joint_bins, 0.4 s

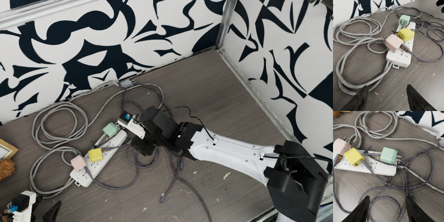R joints 30 111 80 -14 -7 -5, 450 -28 109, 54 45 -71, 62 -78 -2, 60. L joints 16 94 44 0 48 39, 384 290 83, 62 -58 -52, -67 -74 2, 65. Camera 164 -9 776, 43 -20 -88, -45 -89 -1

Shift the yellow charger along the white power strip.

112 106 78 162 90 103 160 128 128 128 128 128 128 176
